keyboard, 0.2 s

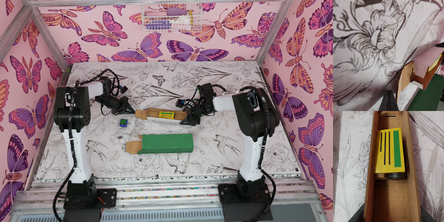R 78 863 520, -69 72 10, 13 -1 99, 54. L -172 864 555, 73 68 -2, 67 -73 -8, 0. Camera 877, 0 84 54, 100 0 0

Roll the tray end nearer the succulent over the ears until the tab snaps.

R> x4 L> d3
